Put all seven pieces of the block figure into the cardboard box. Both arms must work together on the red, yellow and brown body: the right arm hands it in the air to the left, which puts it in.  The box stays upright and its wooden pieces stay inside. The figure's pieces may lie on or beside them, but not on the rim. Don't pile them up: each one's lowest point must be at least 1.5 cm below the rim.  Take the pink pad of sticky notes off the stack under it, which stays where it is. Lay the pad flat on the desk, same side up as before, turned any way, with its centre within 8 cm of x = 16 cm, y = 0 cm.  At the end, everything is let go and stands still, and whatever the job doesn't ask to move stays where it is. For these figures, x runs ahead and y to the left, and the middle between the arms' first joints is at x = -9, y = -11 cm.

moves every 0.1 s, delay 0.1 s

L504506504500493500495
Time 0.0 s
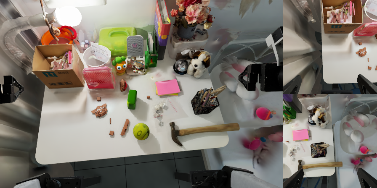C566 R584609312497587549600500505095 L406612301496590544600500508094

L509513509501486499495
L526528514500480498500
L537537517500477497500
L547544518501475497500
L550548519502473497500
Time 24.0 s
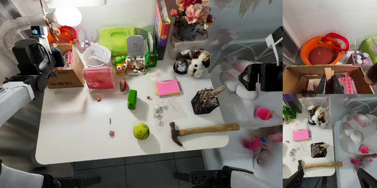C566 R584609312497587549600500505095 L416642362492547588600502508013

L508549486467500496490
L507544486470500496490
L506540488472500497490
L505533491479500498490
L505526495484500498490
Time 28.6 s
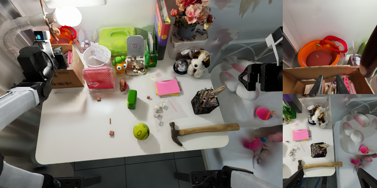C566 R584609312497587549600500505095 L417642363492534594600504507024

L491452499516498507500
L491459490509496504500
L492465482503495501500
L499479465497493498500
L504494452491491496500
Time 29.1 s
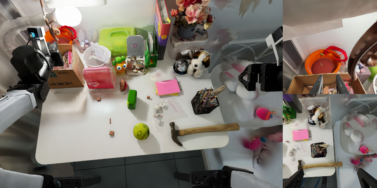C566 R584609312497587549600500505095 L416633361490525596599507508024

L519510439486491494513
L528517434484491493513
L533523435484491493507
L533528438485490493500
L530540446484489494500
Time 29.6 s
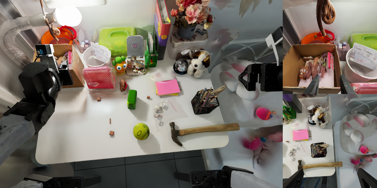C566 R584609312497587549600500505095 L431636338490540591599502510036

L528549453484489495500
L526556460484489496500
L525559465484489496500
L525561472485491497500
L524558477487492497500
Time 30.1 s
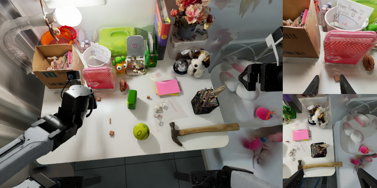C566 R584609312497587549600500505095 L451659320491562578599499513036

L514547487490493500500
L506536495493495502500
L498516502498495501500
L497501505502496500500
L497492506504496499500
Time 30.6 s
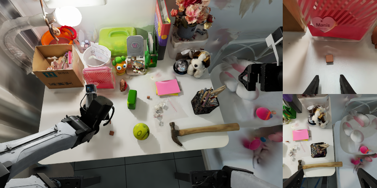C566 R584609312497587549600500505095 L456676315488572568599502515036

L497492506504497500500
L496493505503497500500
L495493505503497501500
L496493504503497501500
L497494503503498501500
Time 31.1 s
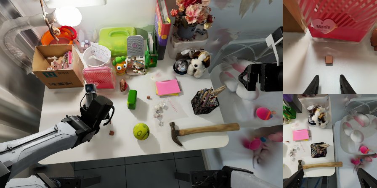C566 R584609312497587549600500505095 L456675316488571569599501516036

L499495503
L500495502
L501496502
L501497502
L502497501
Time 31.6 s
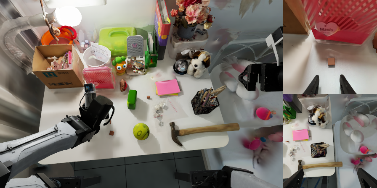C566 R584609312497587549600500505095 L455675316486570570598503518036

L502497501
L502497501
L501497501
hold
hold
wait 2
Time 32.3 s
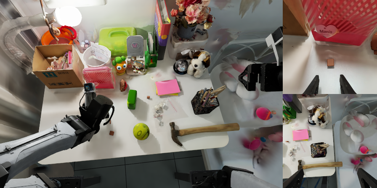C566 R584609312497587549600500505095 L455673317486569571598501518036

L501506508500499499500
L502510517501498498500
L502516521
L500522520499498500500
L499521514
L500518511
L498516508498501500500
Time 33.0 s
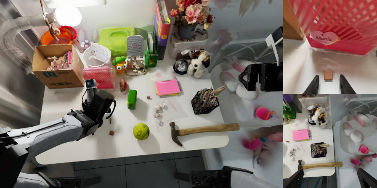C566 R584609312497587549600500505095 L455678323484568571598500522036

L498516506497501501500
L499514503497502501500
L501512501497502501500
L501510499497502500500
L500511498496502501500
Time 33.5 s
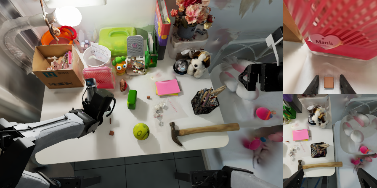C566 R584609312497587549600500505095 L454679325483568572597500523036

L500511498496502501500
L500511498496502501500
L500510498497502501500
L500507498
L500503499
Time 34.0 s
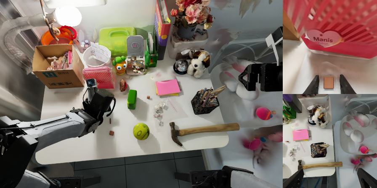C566 R584609312497587549600500505095 L454681325484569570598501522036

hold
L499501499
L499502499
L499502499
L499502499
L498502498
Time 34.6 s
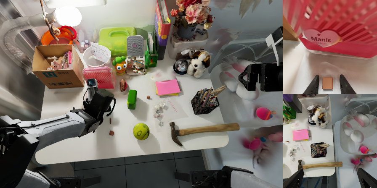C566 R584609312497587549600500505095 L455681325484569570598501521036

L498501498
L498501498
L499501499
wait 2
L499500499500500500464
L499500499500500500464
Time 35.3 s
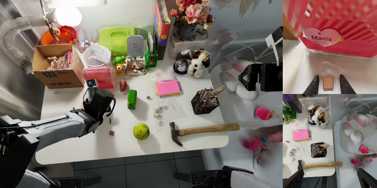C566 R584609312497587549600500505095 L454682325484570570598501521026

L499500500500500500485
L500500500500500500486
L500500500500500500486
L500500500500500500486
L498494489498499501490
L497489479497498502490
L498477474498499503490
L500465475501501503490
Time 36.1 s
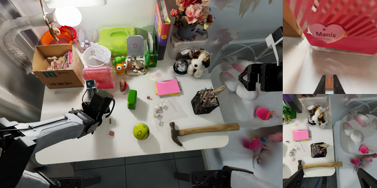C566 R584609312497587549600500505095 L454681322483571569598503521014

L495450490508503503490
L486441503512504503490
L476433514516505504490
L469427522518506504490
L468423528521507504490
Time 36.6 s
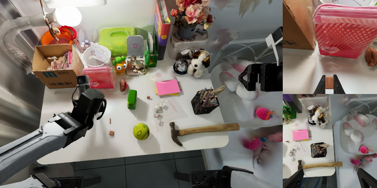C566 R584609312497587549600500505095 L448657323486559579599500517014

L472420533523509502490
L474425543525510502490
L475426552528510501490
L473435562529510501490
L472446569528510502490
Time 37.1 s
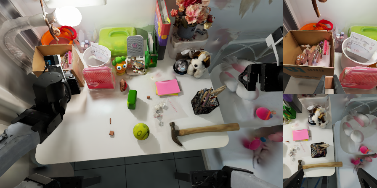C566 R584609312497587549600500505095 L432639335486541590599500515014

L473460569525510503490
L475465566524510503490
L483477552519508502490
L489489539515505501490
L500487523511505501490
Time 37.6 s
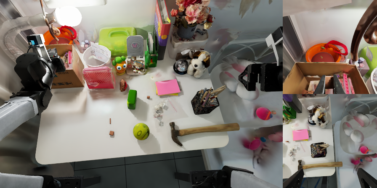C566 R584609312497587549600500505095 L415639359487525596599501513014

L505482514510504500490
L506473510510504500490
L505471509510503500490
L505474508509503500490
L504477507508502500490
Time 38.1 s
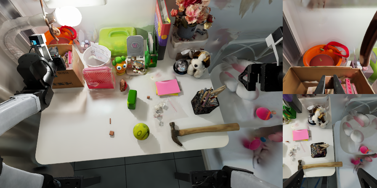C566 R584609312497587549600500505095 L415640361489523597599500511014

L503481506506502500490
L502489503504501500490
L502496501
hold
hold
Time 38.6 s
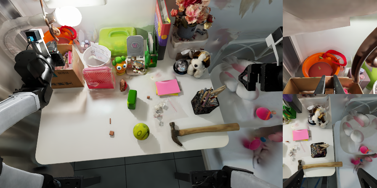C566 R584609312497587549600500505095 L416634363491516598600500509014

L500502500
L500502500
L501502500
L500502500
L500502500
L500502500
L500502500
L501502500
L501519497489500499490
L502536495479500499490
L502543494472500498490
L503544492470500498490
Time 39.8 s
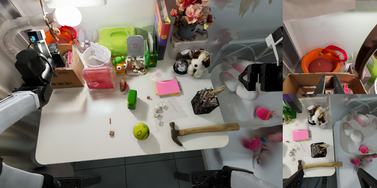C566 R584609312497587549600500505095 L416638363491525596600501509014

L503542490469500497490
L503544487468500497490
L503544485467500497490
L503543482467500496490
L502539481468500496490
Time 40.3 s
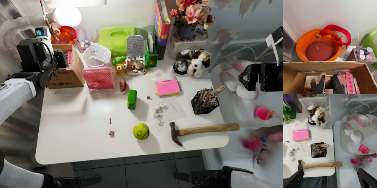C566 R584609312497587549600500505095 L416647362492554584600502508014

L502537479468500496490
L501532481471500497490
L501528483474500497490
L500521487481499498490
L499515492487499498490
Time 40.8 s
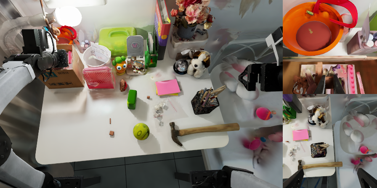C566 R584609312497587549600500505095 L417655361495576565600501506014

L498511493491499499490
L498508494494499499490
L498507494495498499514
L498507494496498499511
L498506495497498499509
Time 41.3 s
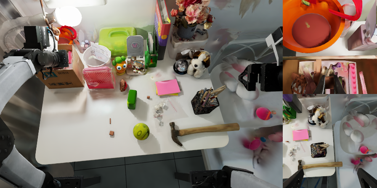C566 R584609312497587549600500505095 L417656360495581559600501506020

L498505496497498499500
L498505497497498499500
L498504498
L498502499
hold
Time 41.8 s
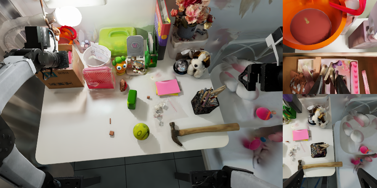C566 R584609312497587549600500505095 L417658359495582557600501507025

hold
hold
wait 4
L500492506507500500500
L500485512514500501500
L500482512518500501500
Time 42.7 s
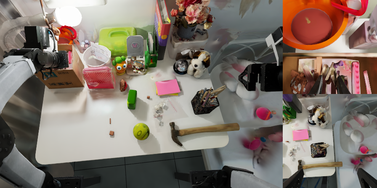C566 R584609312497587549600500505095 L417658360495581559600500508025

L500479508519500501500
L501470508520500501500
L501464510522500501500
L501463510523500502500
L501466508523500502500
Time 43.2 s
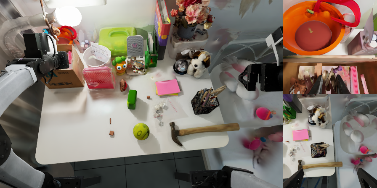C566 R584609312497587549600500505095 L417656362495571570600500508025

L501468506522500502500
L501467506521500502500
L501466505521500502500
L501465504521499502500
L501465503521499503500
